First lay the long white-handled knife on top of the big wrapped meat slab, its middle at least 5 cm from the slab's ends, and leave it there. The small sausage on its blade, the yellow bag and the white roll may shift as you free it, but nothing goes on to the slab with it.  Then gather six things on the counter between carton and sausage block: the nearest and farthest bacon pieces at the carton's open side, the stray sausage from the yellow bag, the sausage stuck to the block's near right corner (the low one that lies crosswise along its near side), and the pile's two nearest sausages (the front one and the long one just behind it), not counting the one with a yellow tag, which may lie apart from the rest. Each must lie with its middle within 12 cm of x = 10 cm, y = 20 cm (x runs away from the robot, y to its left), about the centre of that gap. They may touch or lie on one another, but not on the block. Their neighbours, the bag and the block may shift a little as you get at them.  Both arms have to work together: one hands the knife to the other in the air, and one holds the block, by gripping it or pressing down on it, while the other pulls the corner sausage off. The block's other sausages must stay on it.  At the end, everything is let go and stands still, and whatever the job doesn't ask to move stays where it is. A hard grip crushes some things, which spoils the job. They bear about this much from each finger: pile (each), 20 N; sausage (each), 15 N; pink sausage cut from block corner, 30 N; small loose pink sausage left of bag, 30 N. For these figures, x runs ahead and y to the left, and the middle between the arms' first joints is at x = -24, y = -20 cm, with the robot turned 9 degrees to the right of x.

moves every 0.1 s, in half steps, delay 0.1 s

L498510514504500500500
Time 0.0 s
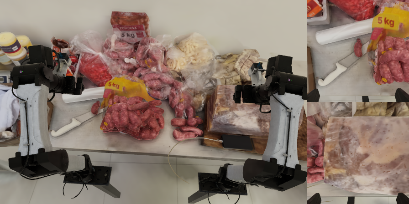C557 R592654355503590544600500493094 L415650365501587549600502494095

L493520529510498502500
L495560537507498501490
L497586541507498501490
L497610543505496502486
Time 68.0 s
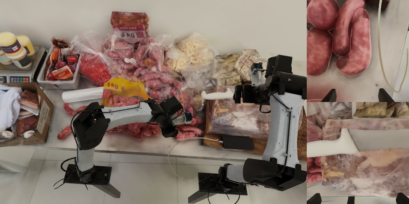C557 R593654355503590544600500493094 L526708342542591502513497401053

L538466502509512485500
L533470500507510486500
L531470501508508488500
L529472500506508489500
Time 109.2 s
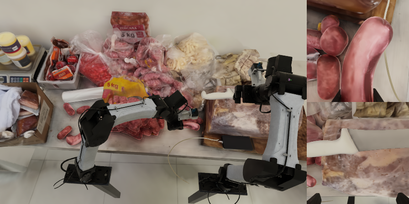C557 R593654355503590544600500493094 L532703349550587503507499400034

L499460494501506493500
L503460497503506492500
L506458499504506489500
L507456501504506489500
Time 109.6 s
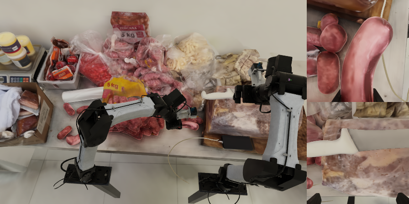C557 R593654355503590544600500493094 L531703348549587501505498400034

L508456503504504489500
L506460504505502491500
L503472503504500494500
L501490502
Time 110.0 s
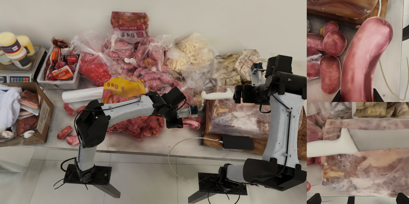C557 R593654355503590544600500493094 L532697348553585502504500400034

L499504503
L499510503
L499510503
L500508500
L500508500
L500508500
L500508500
L500508500
L500508500
L500508500
L480502505499488503500
L458496510497476503500
L411482512498460505500
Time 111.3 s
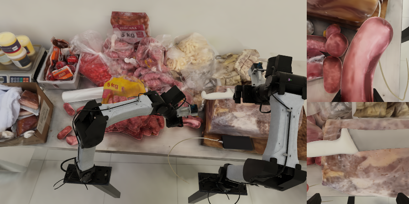C557 R593654355503590544600500493094 L531698348552585502506499400034

L371458515502446504500
L345440517505436502500
L337438519506432499500
L327468517503430503500
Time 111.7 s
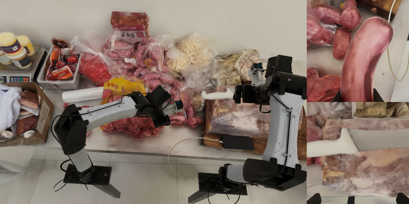C557 R593654355503590544600500493094 L510690350549585517533500405034

L319498512500430509500
L317514508497432512500
L318514505499432512500
L321510506500434509500
